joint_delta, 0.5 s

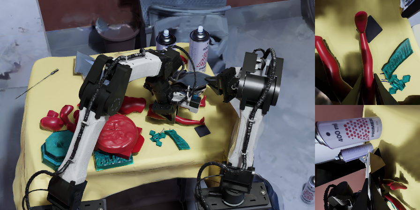R joints -22 103 41 21 -58 62, 395 -235 92, 68 64 -35, -36 -11 -92, 5. L joints -41 131 100 -55 19 73, 305 -106 25, -16 -28 -95, -91 42 3, 24. Camera -576 51 1125, 65 -8 -76, -12 -99 0

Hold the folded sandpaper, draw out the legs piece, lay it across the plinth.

R500500500502498502495 L490450453511499488494
